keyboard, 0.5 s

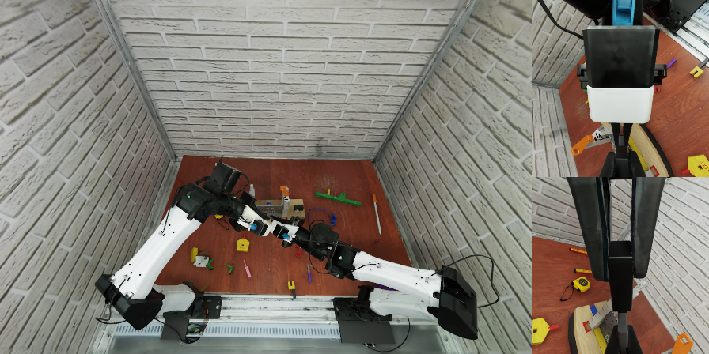R 36 645 331, -77 12 62, 45 -59 67, 5. L 2 587 303, 76 65 5, -46 58 -67, 11. Camera 915, 1 79 62, 100 -2 0

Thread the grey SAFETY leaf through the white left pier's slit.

R> f1 z15 L> d1 r1 x11
